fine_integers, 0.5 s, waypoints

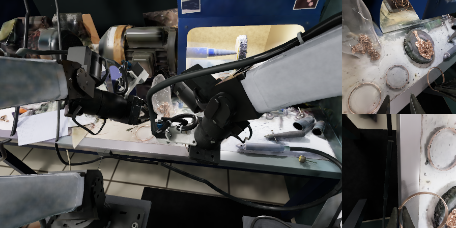R 178 14 37, 17 28 -94, 98 -2 17, 5. L 240 141 98, 45 -58 -67, -46 -80 38, 24. Camera -77 -1 430, 69 18 -70, 17 -98 -9
17752,1448,3665,-21340,-21463,-4971,514,24044,14115,9806,24274,-4463,8136,2370

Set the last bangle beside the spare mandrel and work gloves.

20148,6298,5066,-16275,-25886,-5464,220,24806,14473,10447,22107,-8835,7995,2408
